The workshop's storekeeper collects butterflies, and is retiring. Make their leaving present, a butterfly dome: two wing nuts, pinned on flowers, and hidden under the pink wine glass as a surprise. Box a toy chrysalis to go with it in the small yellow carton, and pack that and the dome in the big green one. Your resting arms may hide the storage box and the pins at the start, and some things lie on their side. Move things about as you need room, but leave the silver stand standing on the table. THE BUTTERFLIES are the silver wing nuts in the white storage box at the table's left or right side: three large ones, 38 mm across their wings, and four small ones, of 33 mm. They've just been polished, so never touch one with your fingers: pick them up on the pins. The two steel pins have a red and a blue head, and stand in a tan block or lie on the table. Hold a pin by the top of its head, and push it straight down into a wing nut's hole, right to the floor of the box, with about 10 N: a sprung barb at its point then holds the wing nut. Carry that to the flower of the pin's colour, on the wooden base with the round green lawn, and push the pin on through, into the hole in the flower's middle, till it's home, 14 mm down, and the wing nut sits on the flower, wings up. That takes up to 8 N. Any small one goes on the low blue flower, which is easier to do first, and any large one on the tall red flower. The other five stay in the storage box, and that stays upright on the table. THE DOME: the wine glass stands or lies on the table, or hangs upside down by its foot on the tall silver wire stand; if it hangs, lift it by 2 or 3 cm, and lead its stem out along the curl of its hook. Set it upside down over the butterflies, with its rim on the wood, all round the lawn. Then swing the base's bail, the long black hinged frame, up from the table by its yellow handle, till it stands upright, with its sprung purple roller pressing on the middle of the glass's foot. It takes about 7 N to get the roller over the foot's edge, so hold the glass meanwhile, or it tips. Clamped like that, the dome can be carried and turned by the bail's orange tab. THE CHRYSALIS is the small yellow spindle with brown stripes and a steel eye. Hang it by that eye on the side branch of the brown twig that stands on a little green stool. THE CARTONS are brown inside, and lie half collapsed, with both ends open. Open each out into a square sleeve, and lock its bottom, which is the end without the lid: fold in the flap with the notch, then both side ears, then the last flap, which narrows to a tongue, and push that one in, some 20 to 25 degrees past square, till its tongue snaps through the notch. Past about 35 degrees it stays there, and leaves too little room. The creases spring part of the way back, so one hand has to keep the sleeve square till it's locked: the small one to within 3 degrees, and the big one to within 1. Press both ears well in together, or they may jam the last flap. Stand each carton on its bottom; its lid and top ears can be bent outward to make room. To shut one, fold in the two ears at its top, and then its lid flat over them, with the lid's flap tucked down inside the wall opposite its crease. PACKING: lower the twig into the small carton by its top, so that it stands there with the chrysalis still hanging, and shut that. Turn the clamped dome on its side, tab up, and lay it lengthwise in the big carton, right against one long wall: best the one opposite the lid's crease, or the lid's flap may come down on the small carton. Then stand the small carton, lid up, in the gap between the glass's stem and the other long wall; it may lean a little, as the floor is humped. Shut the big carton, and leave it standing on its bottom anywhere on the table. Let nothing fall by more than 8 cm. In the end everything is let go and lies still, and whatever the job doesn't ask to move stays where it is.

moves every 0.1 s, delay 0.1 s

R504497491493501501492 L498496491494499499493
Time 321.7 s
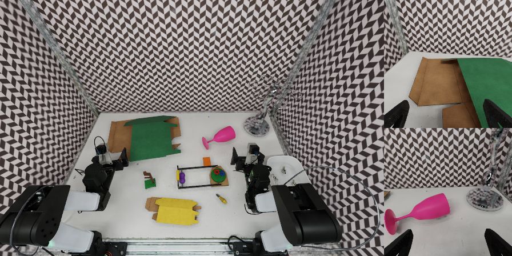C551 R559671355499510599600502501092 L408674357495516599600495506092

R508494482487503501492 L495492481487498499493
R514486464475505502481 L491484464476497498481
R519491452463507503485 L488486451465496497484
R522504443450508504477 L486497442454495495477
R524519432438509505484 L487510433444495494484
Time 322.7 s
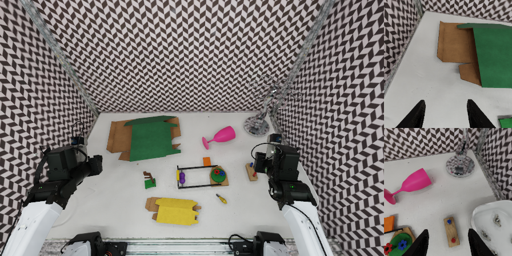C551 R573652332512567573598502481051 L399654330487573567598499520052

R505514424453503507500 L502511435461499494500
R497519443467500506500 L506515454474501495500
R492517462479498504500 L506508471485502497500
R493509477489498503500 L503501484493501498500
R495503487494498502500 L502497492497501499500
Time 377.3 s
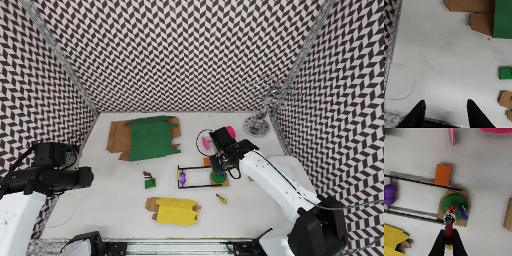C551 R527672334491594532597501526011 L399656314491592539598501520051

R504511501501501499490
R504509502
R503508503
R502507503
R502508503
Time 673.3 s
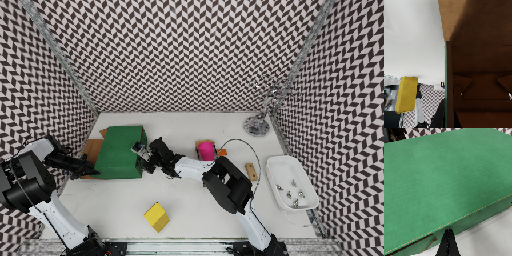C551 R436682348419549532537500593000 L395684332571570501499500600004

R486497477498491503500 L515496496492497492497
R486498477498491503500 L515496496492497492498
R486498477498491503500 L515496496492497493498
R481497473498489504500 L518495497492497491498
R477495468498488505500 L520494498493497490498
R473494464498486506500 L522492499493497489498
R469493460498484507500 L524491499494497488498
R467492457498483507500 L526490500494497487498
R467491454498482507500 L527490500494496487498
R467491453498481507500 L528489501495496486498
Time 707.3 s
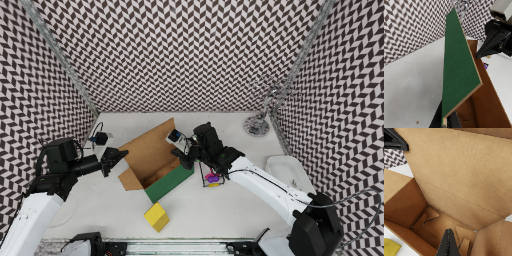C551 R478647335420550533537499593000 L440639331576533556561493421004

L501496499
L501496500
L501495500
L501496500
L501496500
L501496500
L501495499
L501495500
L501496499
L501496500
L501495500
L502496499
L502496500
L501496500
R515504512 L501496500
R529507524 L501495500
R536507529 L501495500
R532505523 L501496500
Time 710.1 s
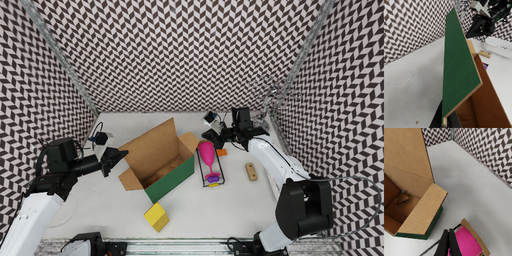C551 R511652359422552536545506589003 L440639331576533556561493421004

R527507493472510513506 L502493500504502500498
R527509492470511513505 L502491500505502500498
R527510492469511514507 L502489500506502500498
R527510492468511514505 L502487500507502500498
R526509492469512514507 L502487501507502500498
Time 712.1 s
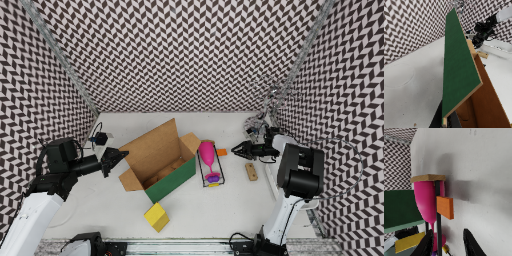C551 R550686360418551525555583508039 L440638331578532554559492420004

R494494498499499504500 L499489503506500501498
R495494497498499504500 L500489502506500501498
R495494497498499504500 L500489502506500501498
R494494497498499504500 L500489502506500501498
R494494497498499504500 L499489503506500501498
R494494497498499504500 L499489503506500501498
R495494497498499504500 L500489502506500501498
R495494497498499504500 L500489502506500501498
R495495498498499504500 L500489502506500501498
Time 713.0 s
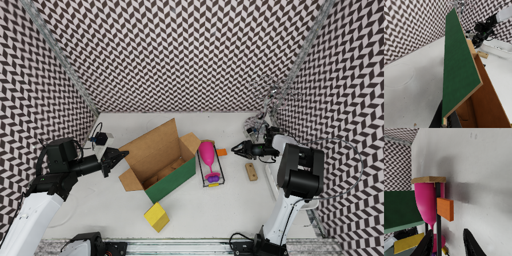C551 R550686360418550526554584509039 L440638331578532554559492420004

R496495498499499503500 L499489503506500501498
R496495498499499503500 L499489503506500501498
R497496498499499503500 L500489502506500501498
R496496498499499503500 L500489502506500501498
R496496498 L500489502506500501498
R496496498 L499489503506500501498
R497496498 L499489503506500501498
R497496498 L500489502506500501498
R496496498 L500489502506500500498
R496496498 L500489502506500500498
R496496498 L499489502506500501498
R497496498 L500490502506500501498
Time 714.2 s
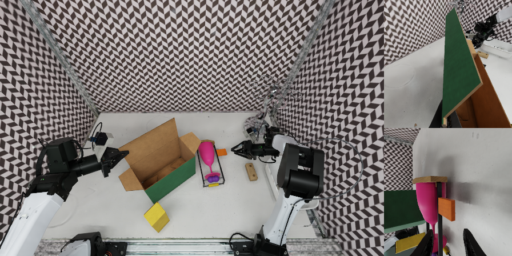C551 R550686360417550526553584509039 L440638331578532554559493420004

R497496498 L500490502506500501498
R496496498 L500490502505500500498
R487504500500500503500 L500490502505500500498
R479510502501500503500 L500490502505500500498
R479511501501500504500 L500490502506500501498
R478507505502500503500 L500490502506500501498
R482502508503501503500 L500490502506500501498
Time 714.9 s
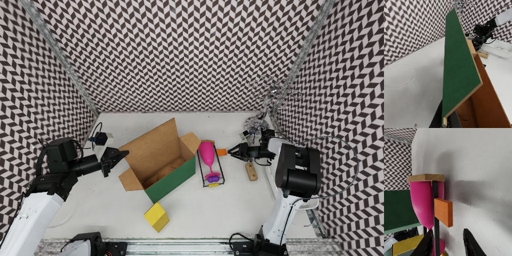C551 R545690360417549526552585509039 L440638331578532554559493420004

R484502508502501503500 L499490502505500501498
R486500506 L499490502505500500498
R488499505 L500490502505500500498
R489501503 L500490501505500500498
R488502501 L500491501505500500498
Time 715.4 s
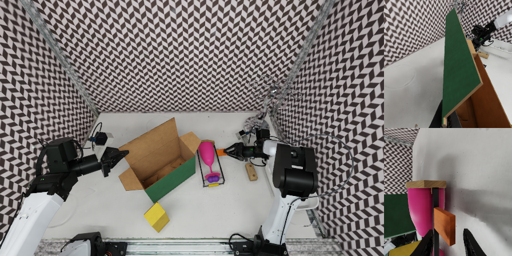C551 R541692362417548528552585510039 L440637331578531555559494420004

R487503501 L500492501504500500498
R487504501 L500492501504500500498
R489504501 L500492500504500500498
R492504500 L500492500504500500498
R494503499 L500492500504500500498
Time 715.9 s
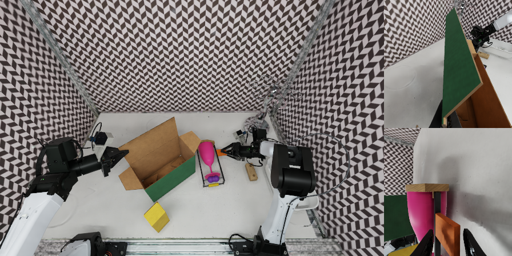C551 R538692363416547528551585511039 L440637331578531555559494420004

R495503498 L500493500504500500498
R495503497 L500493500504500500498
R495503497 L501493500503500500498
R495503497 L500493500503500500498
R495503497 L500493500503500500498
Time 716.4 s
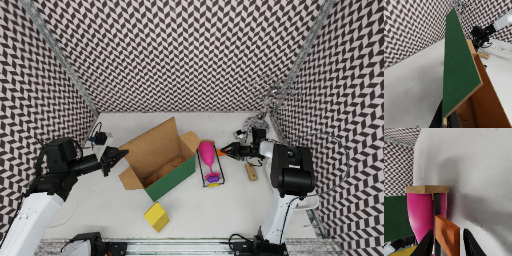C551 R538692364416547529551585511039 L440637331578531555559495420004

R496502497 L500493500503500500498
R498501498 L500493500503500500498
L500493500503500500498
L500493500503500500498
L500493500503500500498
L500493500503500500498
L500493500503500500498
L500494500503500500498
L500494500503500500498
L500494500
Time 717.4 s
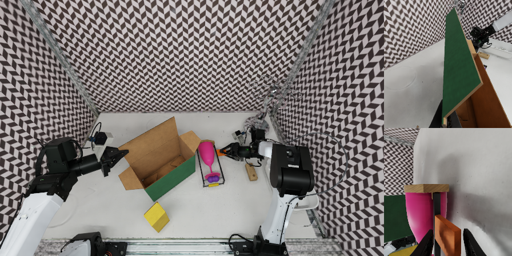C551 R537693363416546527550586510039 L440637331578530555559495420004

L500495501
L500496501
L500496501
L500496501
L500496501
L500496501
L500496500
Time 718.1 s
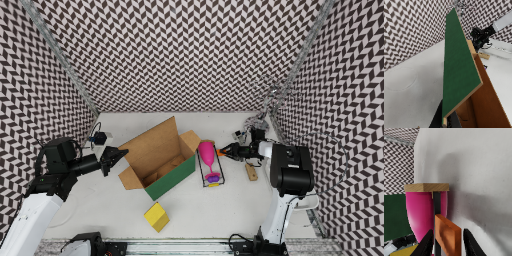C551 R537693363416546527550586509039 L440636331578530555559496419004

L500497500
L500497500
R499499500500500499494 L499497502500500498498
R498497500500500500494 L497497503498500496498
R496491500500500500488 L497497504497500495498
R494485500500500500488 L497498505496500494498
R493477499501499499488 L497499506495500493498
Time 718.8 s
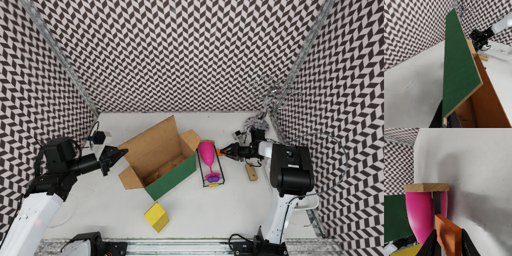C551 R536693363415546527550586508025 L440636332579528555559492420004

R492469500502499499488 L498498506495500493498
R492463501504499498488 L498499505496500494498
R492465501503500496489 L499499503498500496498
R496469502503501495491 L499499502
R499471502503502494492
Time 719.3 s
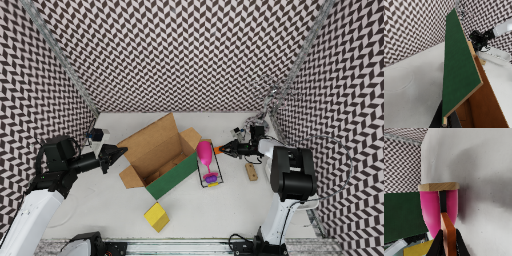C551 R532683361413542524545589508013 L440635333580526554559487420004

R507472504503502494493
R515476506503503493494 L499502501
R517477507503503493494 L499503501
R516481505504502494495 L499503501
R513479504505501496495 L499504501
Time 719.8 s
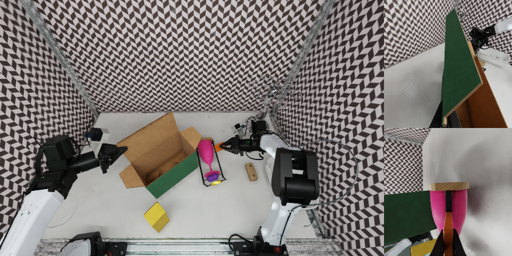C551 R535677362415546525548587506009 L440634333580525554558486420004

R510478503505500497504 L499504501
R509476504506500498500 L499504501
R509475504506500499500 L499504501
R508475504506500500500 L499504501
R508474504506500500500 L499505501
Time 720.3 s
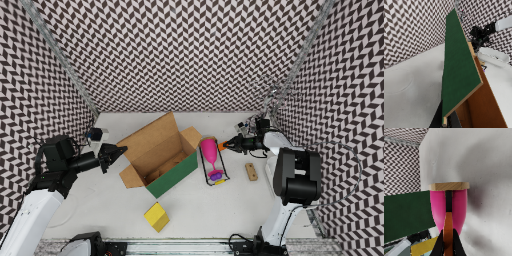C551 R537676362416548525551586504009 L440634333580525554558486420004

R507475504507499500500 L499504501
R505477504507499500500 L499503500
R502480504507499500500 L500503500
R501482503506499501500 L500503500
R501482503506499501500 L500503500
